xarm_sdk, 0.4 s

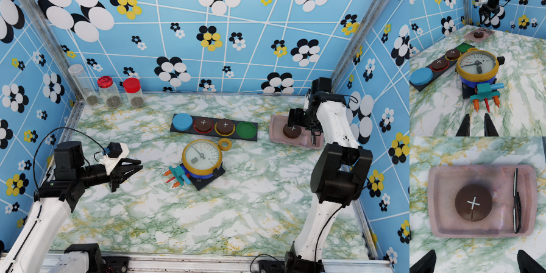R 487 -394 120, 35 -7 -93, -20 -98 0, 86. L 254 172 215, 44 -84 -33, -89 -46 0, 15. Camera -93 -31 884, 56 1 -83, 2 -100 1
right.set_servo_cartesian([486.7, -394.3, 119.8, 179.9, -21.1, -11.5])
right.set_gripper_position(792)
left.set_servo_cartesian([253.6, 172.0, 214.7, 179.5, -70.8, -61.9])
left.set_gripper_position(138)

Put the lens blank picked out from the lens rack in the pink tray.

right.set_servo_cartesian([464.1, -395.1, 134.5, 179.8, -19.6, -11.4])
right.set_gripper_position(797)
left.set_servo_cartesian([253.5, 171.9, 214.8, 179.6, -70.8, -62.0])
left.set_gripper_position(140)
